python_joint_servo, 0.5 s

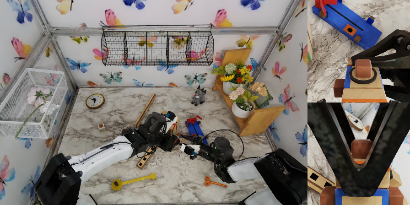R joints 25 88 16 64 -28 -47, 288 -63 134, 57 81 -14, 65 -34 68, 31. L joints -46 86 60 -17 12 -14, 272 -22 168, 36 -65 -67, -67 -68 30, 53. Camera -120 62 867, 65 0 -76, -1 -100 0
right.servo_j([0.430, 1.543, 0.286, 1.116, -0.481, -0.815])
right.gripper.move(0.031)
left.servo_j([-0.806, 1.505, 1.048, -0.289, 0.215, -0.248])
left.gripper.move(0.053)

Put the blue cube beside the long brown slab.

right.servo_j([0.432, 1.528, 0.300, 1.114, -0.488, -0.814])
right.gripper.move(0.015)
left.servo_j([-0.816, 1.526, 1.070, -0.296, 0.222, -0.255])
left.gripper.move(0.054)
